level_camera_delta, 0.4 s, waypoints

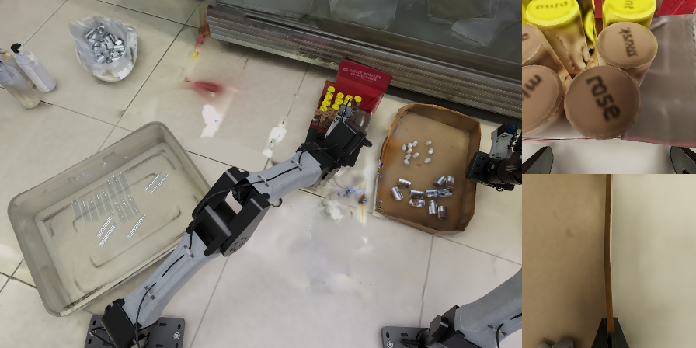R 555 760 388, 10 89 45, 94 7 -33, 4. L 205 781 493, 25 65 72, 94 1 -34, 92. Camera 800, 1 90 45, 100 -1 0

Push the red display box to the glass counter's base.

R501499499500500499528 L497488490501500500500
